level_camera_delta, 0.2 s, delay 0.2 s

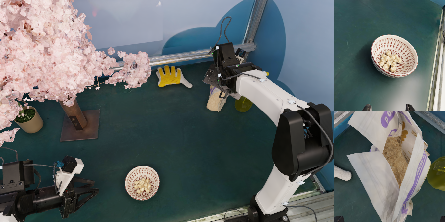R 213 629 607, 18 75 64, 87 18 -45, 92. L -209 668 231, 78 49 39, 58 -32 -75, 34. Camera 807, 0 80 60, 100 -1 0

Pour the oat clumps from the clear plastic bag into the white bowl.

R492507503536502473501 L500500500500500500501
